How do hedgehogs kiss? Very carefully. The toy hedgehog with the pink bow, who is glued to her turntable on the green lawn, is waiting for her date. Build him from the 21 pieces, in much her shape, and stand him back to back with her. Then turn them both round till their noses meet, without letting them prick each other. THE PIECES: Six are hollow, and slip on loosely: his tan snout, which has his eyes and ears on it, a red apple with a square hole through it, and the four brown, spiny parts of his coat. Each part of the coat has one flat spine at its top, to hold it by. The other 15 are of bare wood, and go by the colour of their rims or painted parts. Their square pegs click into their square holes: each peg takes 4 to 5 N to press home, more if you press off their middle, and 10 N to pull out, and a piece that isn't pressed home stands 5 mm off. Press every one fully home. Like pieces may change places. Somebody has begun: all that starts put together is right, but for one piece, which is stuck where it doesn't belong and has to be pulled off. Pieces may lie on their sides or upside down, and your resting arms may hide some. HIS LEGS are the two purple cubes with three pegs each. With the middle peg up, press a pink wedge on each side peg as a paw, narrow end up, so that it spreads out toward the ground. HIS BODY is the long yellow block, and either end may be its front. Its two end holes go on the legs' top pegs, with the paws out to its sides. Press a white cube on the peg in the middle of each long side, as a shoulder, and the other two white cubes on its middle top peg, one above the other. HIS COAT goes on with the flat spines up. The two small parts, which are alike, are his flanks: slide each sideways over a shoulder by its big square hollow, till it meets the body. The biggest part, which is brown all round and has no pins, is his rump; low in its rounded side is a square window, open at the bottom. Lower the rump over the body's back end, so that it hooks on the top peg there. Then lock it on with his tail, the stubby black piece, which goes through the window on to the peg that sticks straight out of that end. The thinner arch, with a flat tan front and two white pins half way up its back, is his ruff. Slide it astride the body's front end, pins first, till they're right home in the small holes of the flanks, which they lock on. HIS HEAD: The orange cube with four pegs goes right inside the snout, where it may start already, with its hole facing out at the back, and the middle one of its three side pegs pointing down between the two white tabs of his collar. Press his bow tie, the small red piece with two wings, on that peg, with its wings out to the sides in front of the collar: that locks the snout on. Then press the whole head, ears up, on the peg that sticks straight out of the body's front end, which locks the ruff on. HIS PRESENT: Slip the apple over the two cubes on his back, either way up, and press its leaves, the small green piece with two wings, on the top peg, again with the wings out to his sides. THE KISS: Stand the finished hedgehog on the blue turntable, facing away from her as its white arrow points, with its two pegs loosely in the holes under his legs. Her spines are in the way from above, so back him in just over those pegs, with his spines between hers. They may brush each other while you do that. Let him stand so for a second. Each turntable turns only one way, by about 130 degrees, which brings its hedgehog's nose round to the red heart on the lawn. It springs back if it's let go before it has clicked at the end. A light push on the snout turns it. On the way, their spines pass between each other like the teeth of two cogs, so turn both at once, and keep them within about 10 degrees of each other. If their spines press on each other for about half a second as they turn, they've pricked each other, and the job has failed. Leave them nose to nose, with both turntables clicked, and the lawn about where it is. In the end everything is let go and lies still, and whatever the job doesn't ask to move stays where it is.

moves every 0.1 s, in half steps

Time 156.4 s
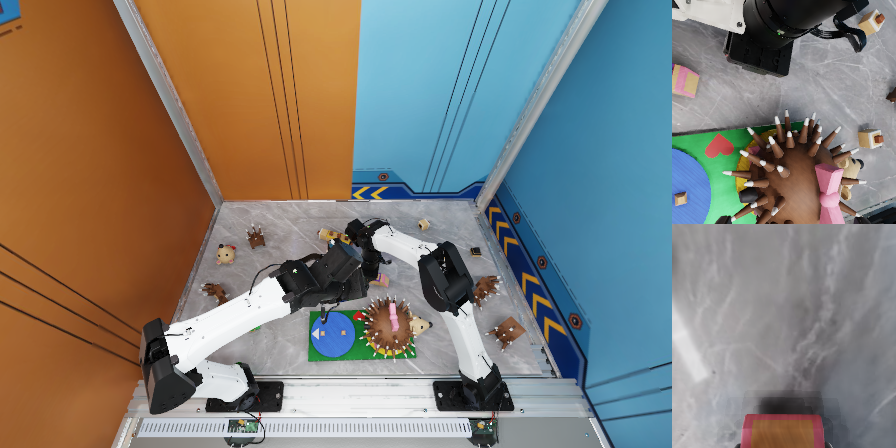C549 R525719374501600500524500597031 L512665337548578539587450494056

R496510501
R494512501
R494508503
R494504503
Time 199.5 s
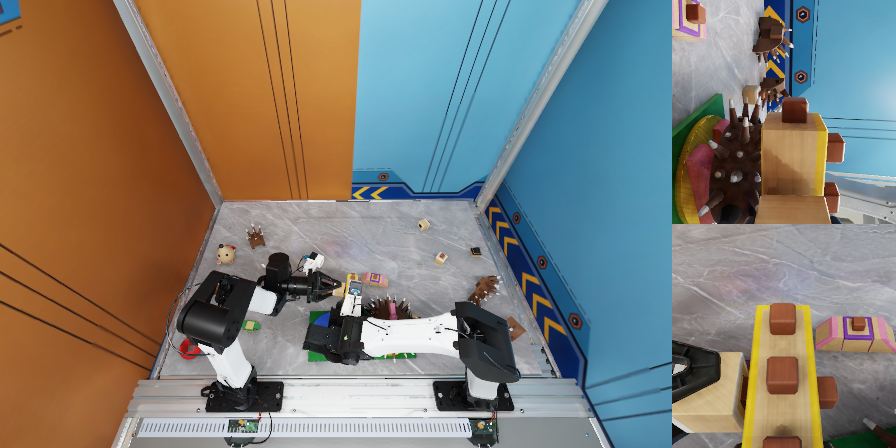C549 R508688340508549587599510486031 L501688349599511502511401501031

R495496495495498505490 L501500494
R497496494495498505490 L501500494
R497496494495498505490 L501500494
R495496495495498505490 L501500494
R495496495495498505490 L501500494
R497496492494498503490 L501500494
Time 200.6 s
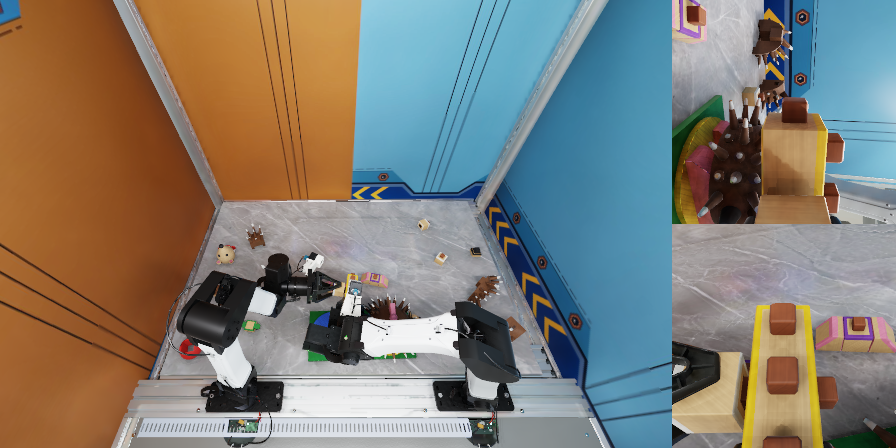C549 R508688340508549587599510486031 L501688349599511503511401501031

R425466486498490543490 L527500476500514500490
R407458484497488553490 L530500470500516500490
R405458485497488553490 L528500472500516500490
R407458484497490553490 L527500472500516500490
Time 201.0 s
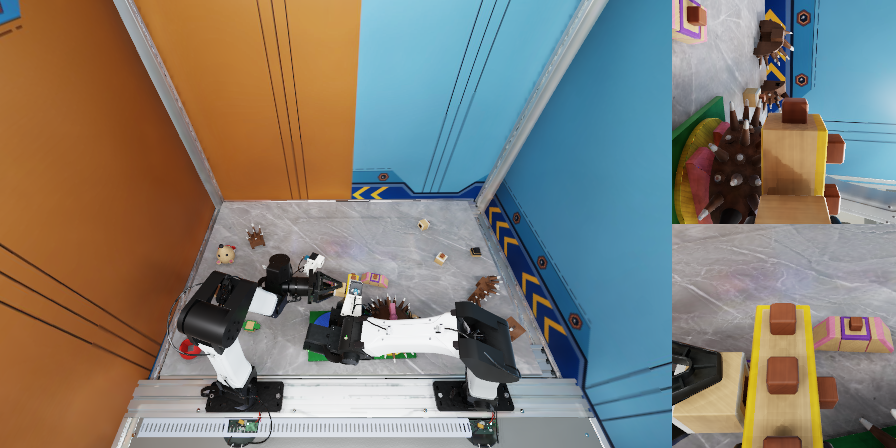C549 R508688340508549587599509486031 L502689349599511503511401501031

R405456485499490553490 L527498472500516498490
R405456485499490553490 L525498472500516498490
R428466488497492541490 L515498480500512498490
R448474491498494531490 L508498487500510500490
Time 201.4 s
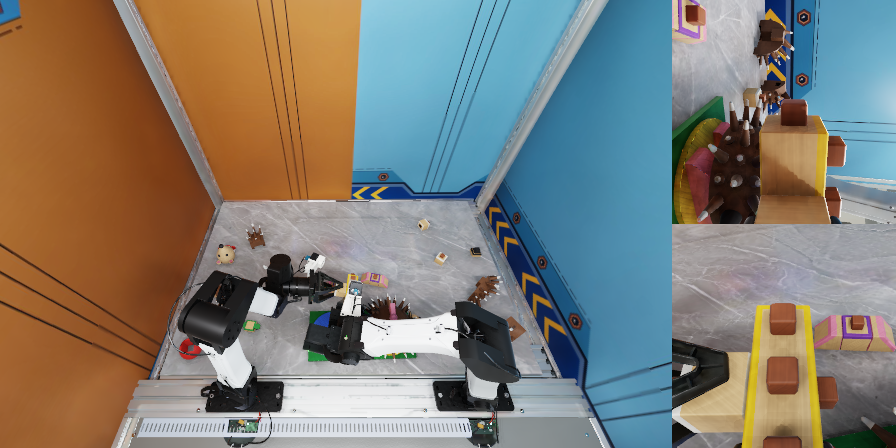C549 R508689340508550586599509486031 L502689349599511503511401501031

R457478492497494525490 L505496491500508500490
R469482492496496519490 L501496496500506500490
R477486493496496515490 L498496498500504500490
R485490494495498511490 L494496501
R491492495497498506490 L492494503502502500490
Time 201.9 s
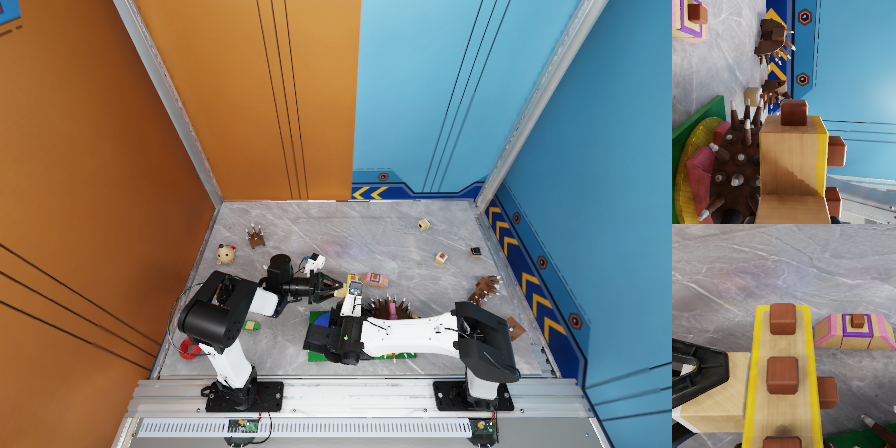C549 R508689340508550586599509486031 L502689349599511503511401501031

R497494496496498503490 L491494505
R501496496496500501490 L489494508504500499490
R506496497 L489494510
R501494496 L495494505
R495492497497498505490 L500494500502504500490
R495492497 L498494502
R495492497 L498494502
R495492497 L498494502
R495492497 L498494502
R495492497 L498494502
R495492497 L498492502
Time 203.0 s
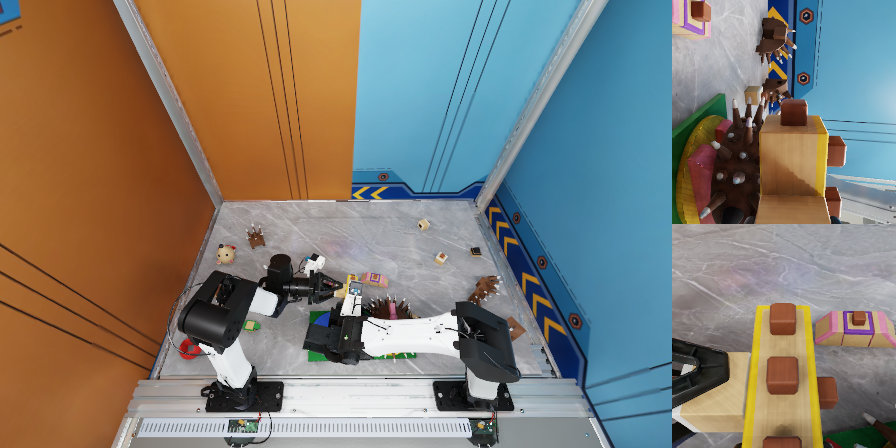C549 R508689340507551586599510486031 L502689348599512502512401502031

R495492497 L499492504
R495492497 L498492502
R495492497 L498492502506502497490
R495492497 L498492502506500497490
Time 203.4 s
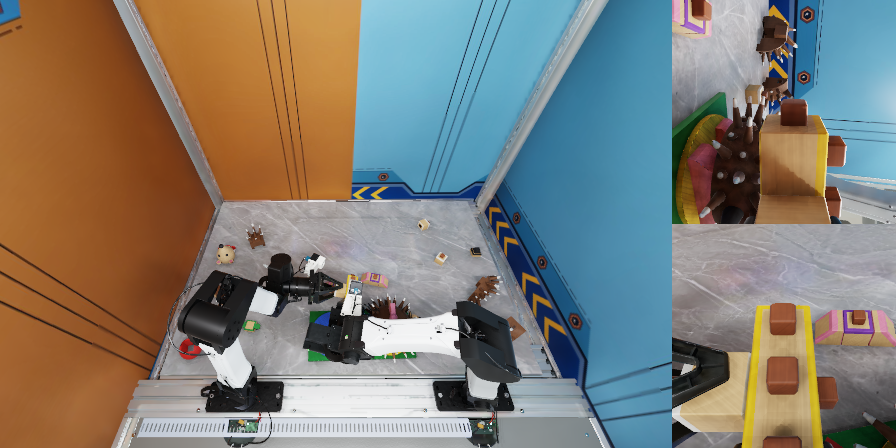C549 R508689340507552585598510486031 L502689349599512502512401503031

R495492497 L498492502506500497490
R495492497 L498492502506500497490
R496494499 L498494502506500499490
R496496499 L499494504506500499490
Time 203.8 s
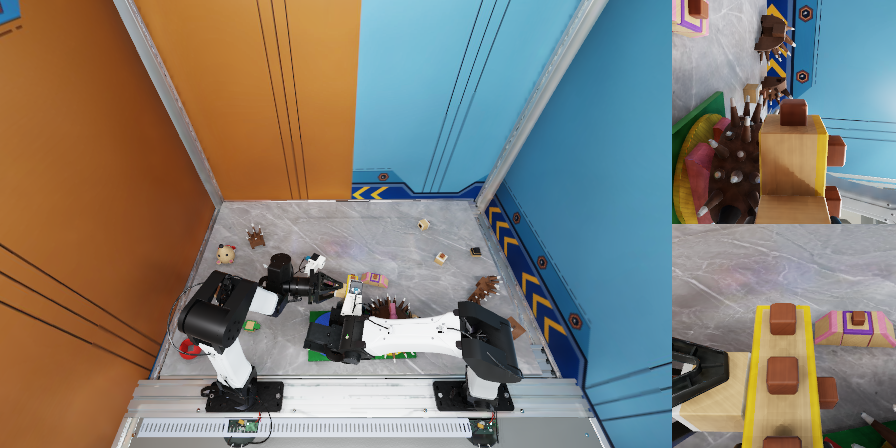C549 R508689340507552585599509486031 L502689348599511501511401503031

R496496499 L499494504506500499490
R496496499 L499494504506500499490
R496496499 L499494504506500499490
R496496499 L499494504506500499490
R496496499 L499496504506500499490
R496496499 L499496504506500499490
R496498499 L497496505
R496498499 L497496505
R496498499500500502526 L499496504
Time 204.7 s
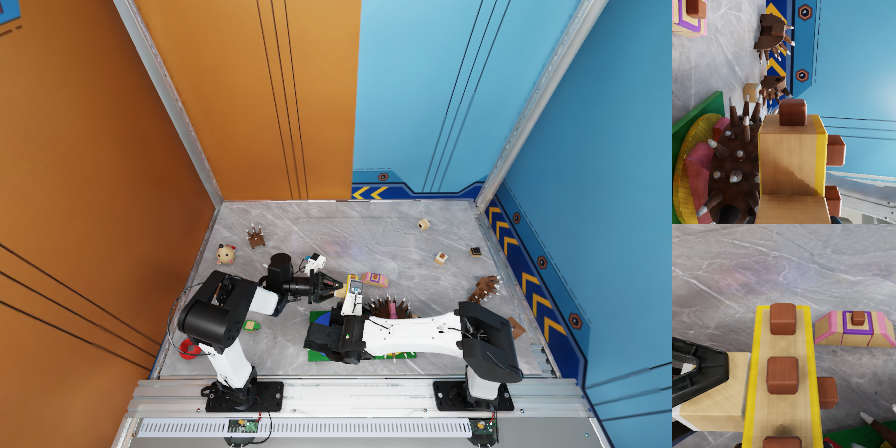C549 R508688340507552585599510486032 L502689348599511501511401502031

R496498499500500502526 L499496504
R496498499500500502522 L499496504
R515508504499504492500 L496496503
R519512506498504488500 L497498505
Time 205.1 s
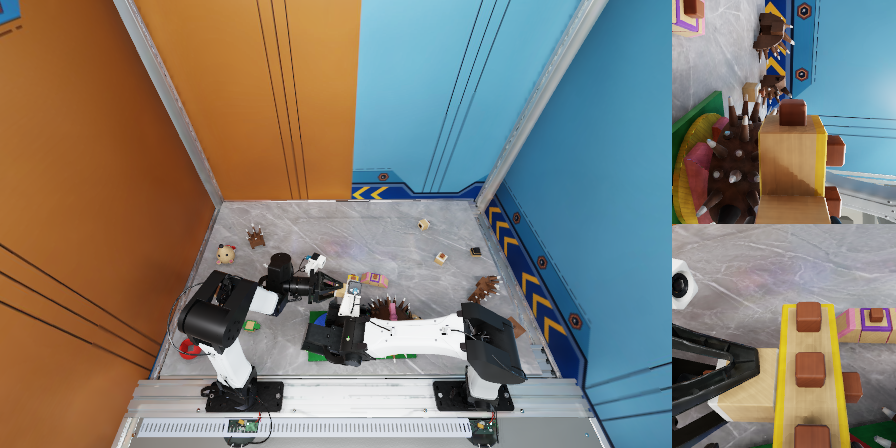C549 R505687339502551586598516488056 L502689348599511500511401501031

R519512506498504488500 L497498505
R517492477501504490500 L497498505
R516472451505504489500 L497498505
R525442444500500488500 L497498505
R537418457498498486500 L497500510502494502490
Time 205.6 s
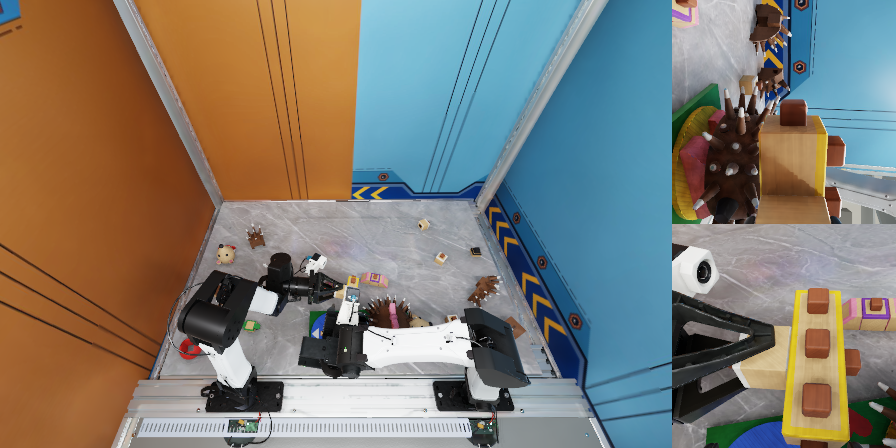C549 R503683332500552585598516491056 L502688347599510498510401501031

R563430506498500484500 L500502512502492502490
R595462546495500475500 L499500508
R611502572491500465500 L499498506
R589532559491498461500 L499498504
